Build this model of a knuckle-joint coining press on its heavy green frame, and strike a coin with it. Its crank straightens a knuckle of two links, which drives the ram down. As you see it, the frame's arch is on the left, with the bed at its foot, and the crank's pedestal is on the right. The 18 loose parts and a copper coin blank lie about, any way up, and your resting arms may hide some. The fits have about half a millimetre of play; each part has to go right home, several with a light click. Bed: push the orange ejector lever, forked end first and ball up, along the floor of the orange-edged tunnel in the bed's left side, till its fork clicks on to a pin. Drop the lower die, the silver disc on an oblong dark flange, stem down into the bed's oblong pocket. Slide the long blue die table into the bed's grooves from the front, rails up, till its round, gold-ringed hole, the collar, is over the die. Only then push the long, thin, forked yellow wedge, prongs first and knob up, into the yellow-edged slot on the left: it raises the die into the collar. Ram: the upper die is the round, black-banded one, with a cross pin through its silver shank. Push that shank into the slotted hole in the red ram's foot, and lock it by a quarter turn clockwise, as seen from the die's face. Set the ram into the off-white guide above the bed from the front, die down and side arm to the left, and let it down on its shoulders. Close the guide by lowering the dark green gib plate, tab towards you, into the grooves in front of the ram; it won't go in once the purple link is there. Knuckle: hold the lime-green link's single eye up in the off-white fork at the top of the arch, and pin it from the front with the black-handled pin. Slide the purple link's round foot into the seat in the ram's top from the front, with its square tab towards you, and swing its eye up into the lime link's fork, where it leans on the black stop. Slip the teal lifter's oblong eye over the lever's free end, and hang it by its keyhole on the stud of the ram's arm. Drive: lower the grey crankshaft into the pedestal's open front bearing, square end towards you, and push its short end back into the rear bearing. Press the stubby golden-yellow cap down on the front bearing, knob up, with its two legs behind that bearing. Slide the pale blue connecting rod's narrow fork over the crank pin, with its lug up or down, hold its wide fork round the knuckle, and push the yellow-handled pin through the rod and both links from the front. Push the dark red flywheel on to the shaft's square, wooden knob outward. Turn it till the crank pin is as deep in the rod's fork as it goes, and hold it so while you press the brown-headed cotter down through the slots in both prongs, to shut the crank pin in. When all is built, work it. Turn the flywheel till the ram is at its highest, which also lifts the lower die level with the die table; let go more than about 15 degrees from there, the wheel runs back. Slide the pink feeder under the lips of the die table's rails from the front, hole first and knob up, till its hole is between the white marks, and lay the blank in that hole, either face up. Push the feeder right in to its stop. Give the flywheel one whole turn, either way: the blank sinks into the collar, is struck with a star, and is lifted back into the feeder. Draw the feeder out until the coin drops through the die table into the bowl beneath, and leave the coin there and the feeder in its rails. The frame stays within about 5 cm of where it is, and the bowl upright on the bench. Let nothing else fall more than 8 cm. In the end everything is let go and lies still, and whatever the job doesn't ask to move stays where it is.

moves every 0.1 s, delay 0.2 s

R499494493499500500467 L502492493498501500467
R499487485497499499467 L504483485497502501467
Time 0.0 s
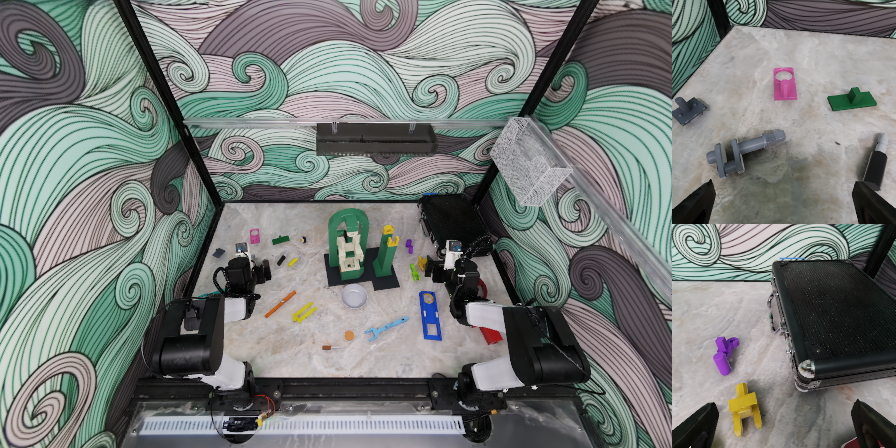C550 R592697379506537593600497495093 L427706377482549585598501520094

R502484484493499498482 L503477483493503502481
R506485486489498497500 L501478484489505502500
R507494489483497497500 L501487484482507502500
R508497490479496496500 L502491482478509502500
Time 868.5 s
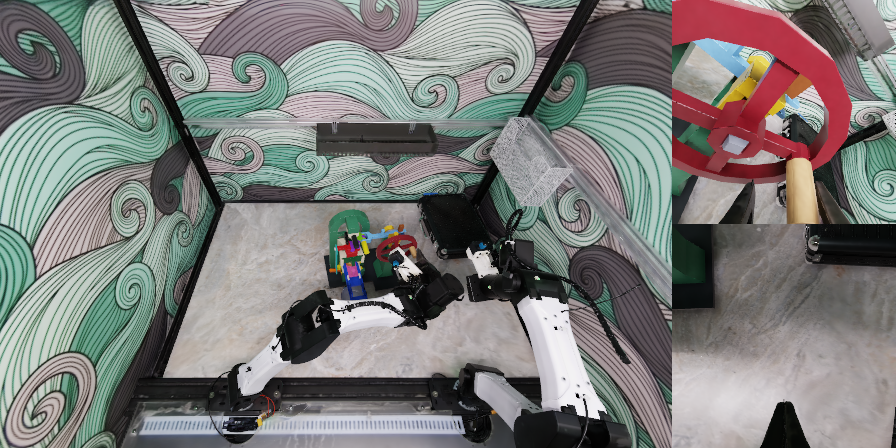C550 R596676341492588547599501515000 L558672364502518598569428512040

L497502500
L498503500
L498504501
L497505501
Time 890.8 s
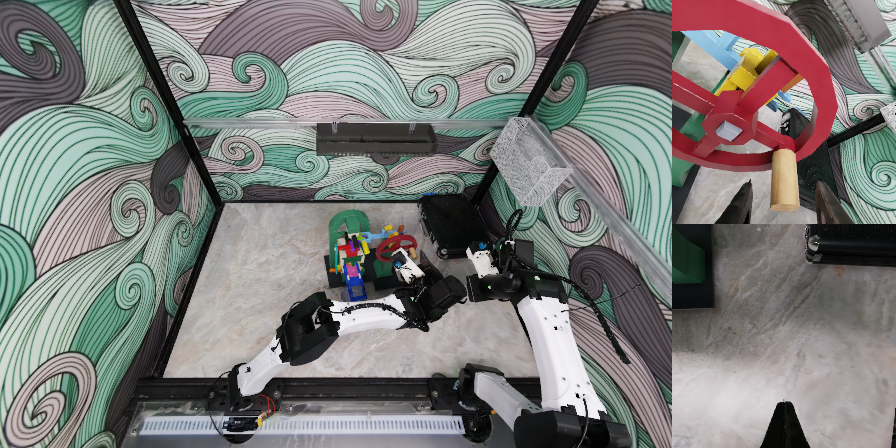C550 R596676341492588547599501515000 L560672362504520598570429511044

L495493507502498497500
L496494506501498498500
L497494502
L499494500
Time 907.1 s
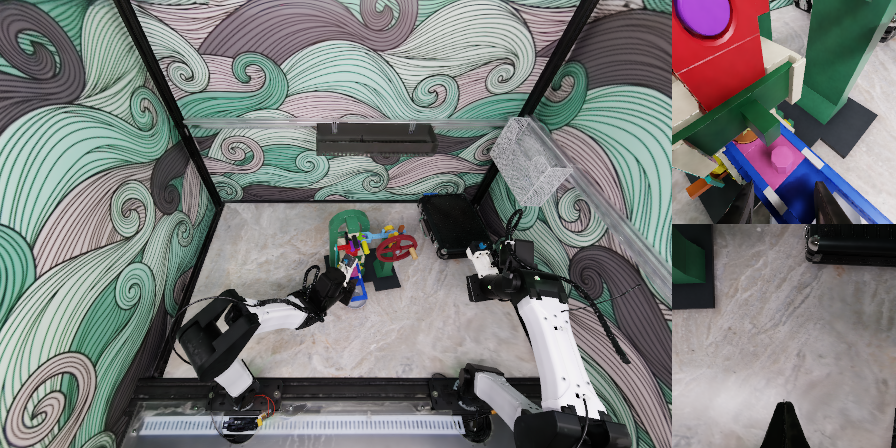C550 R596676341492588547599501515000 L513700361548552571583500444042

L506495511502500498500
L504497509
L504497509
L504497509
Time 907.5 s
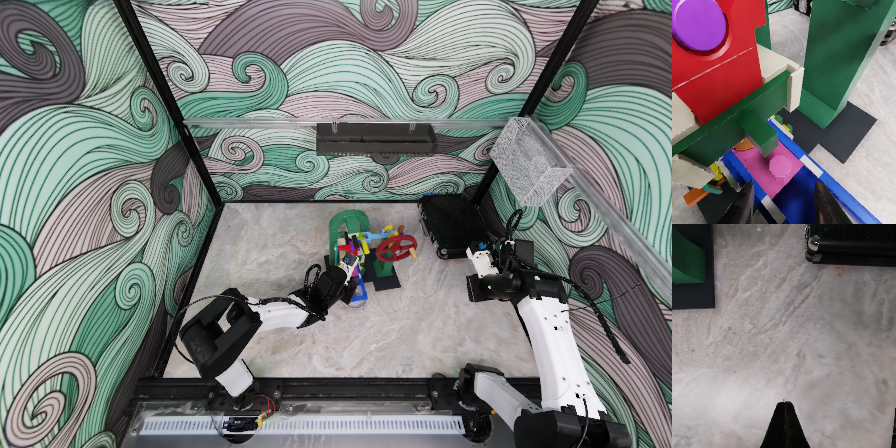C550 R596676341492588547599501515000 L514699361548551571583500444042

L504497509
L504497508
L504496505
L505496502
L505497501
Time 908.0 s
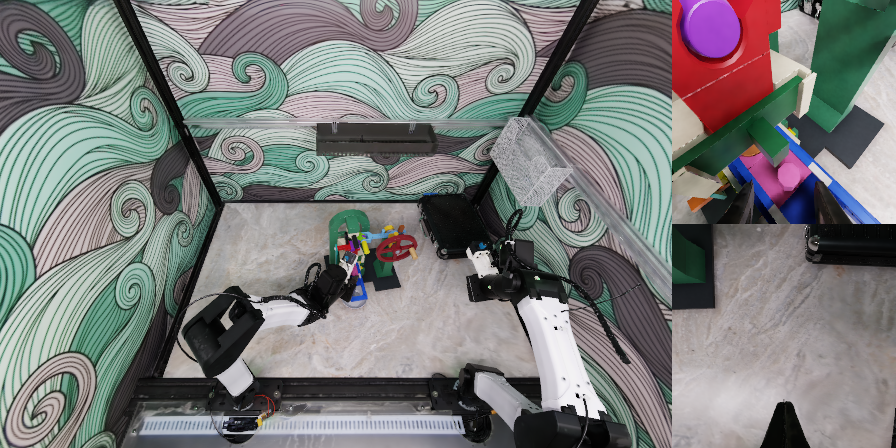C550 R596676341492588547599501515000 L514699363547551572584500445042

L505497501
L505497501
L505497500
L505497500
L505497501
L504497501
L504497501
L505497500
L505497500501502499460
L505497500501502499460
L507497498501503498471
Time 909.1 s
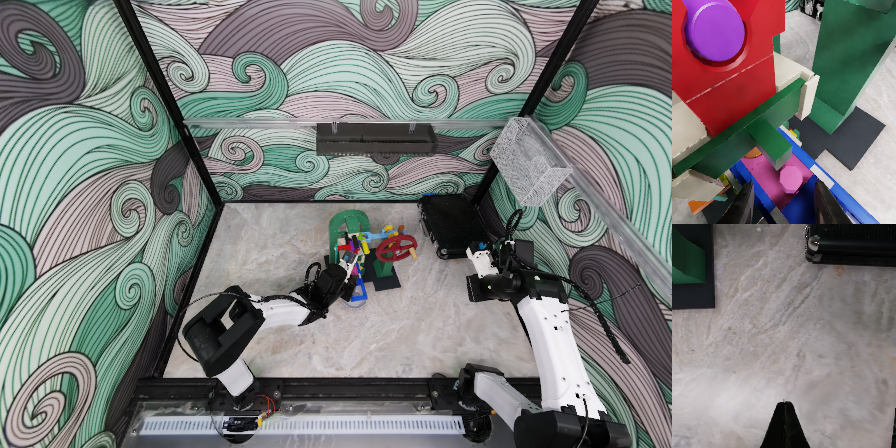C550 R596676341492588547599501515000 L513699364545551573585501447030

L507497499501503498471
L507497499501503498471
L507497499501503498490
L507497498501503498490
L507497498501503498490
L507497498501503498490
L507497498501503498490
L507497498501503498490
L507497499501503498490
L507497499501503498490
L507497498501503498490
L507497498501503498490
L507497498501503498490
L507497499501503498490
L507497498501503498490
L507497499501503498514
L507497498501503498512
L507497499501503498511
L504498498
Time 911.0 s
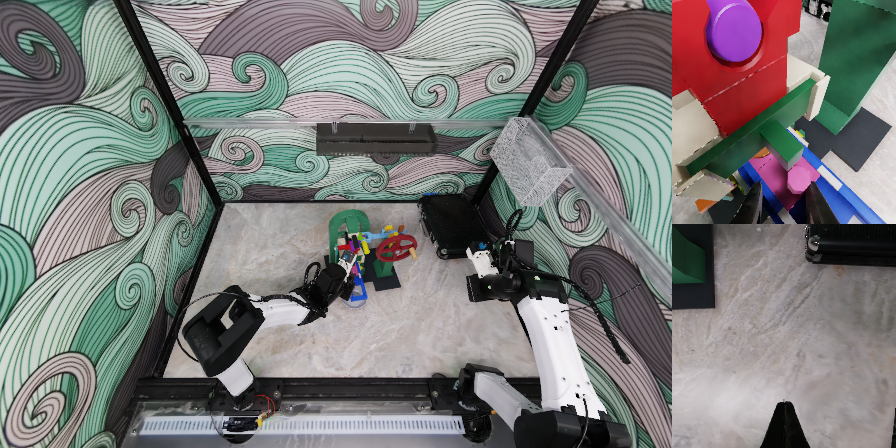C550 R596676341492588547599501515000 L514699364547550573584500446041

L503498498
L503498498
L501496494
L499493490
L499494490
L497492487
L492494487
L486498488499498502500
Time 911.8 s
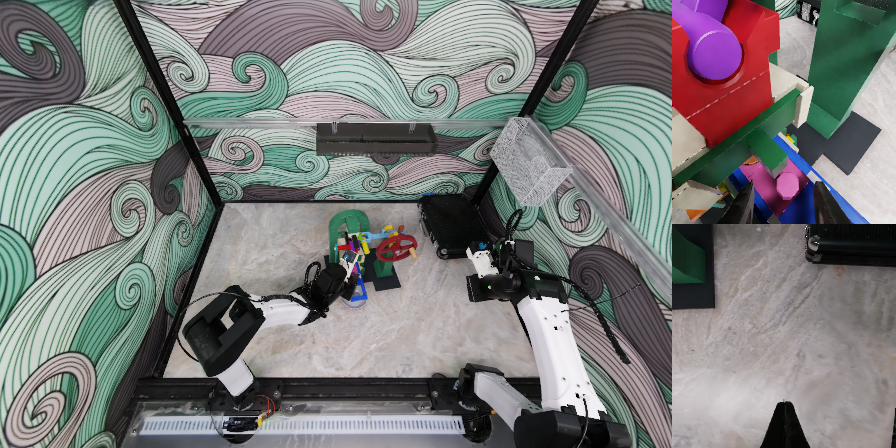C550 R596676341492588547599501515000 L516697363551548571582499443041

L483502488498498504500
L483505487497497505500
L482507487497497505500
L482510487496497506500
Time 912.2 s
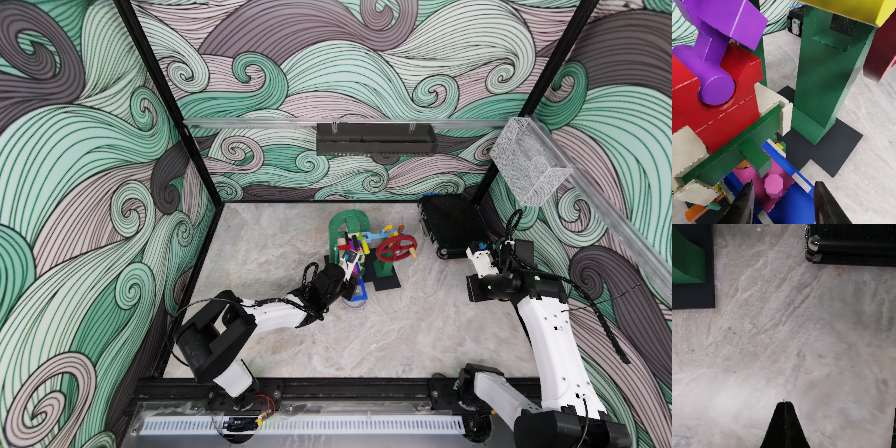C550 R596676341492588547599501515000 L516692362553545572581498441041

L482514489495496506500
L483515491495496507500
L484516492495496506500
L484515493496496506500
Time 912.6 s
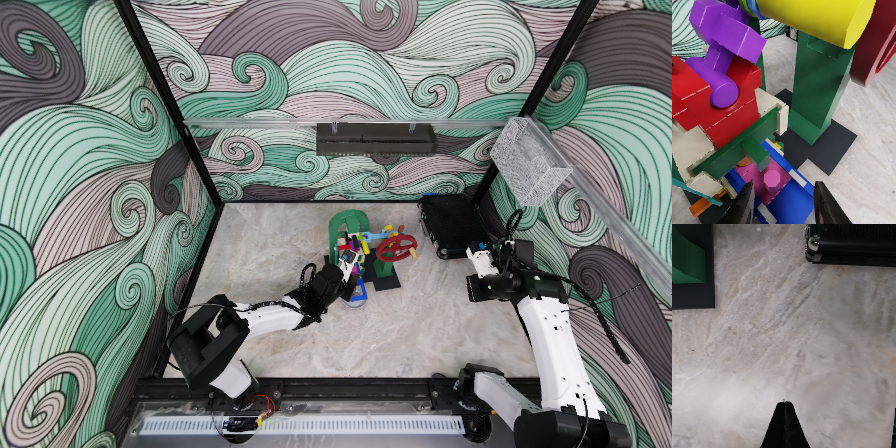C550 R596676341492588547599501515000 L516691360554544572581497441041

L484514493496496506500
L484514493496496506500
L486512495496496505500
L490509497497497504500
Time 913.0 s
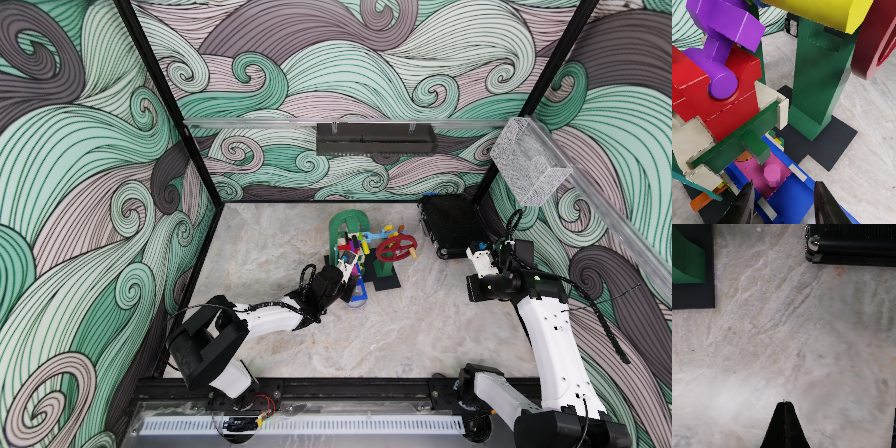C550 R596676341492588547599501515000 L514693359553546571581498441041

L493507499498498503500
L496504499
L498501500
hold
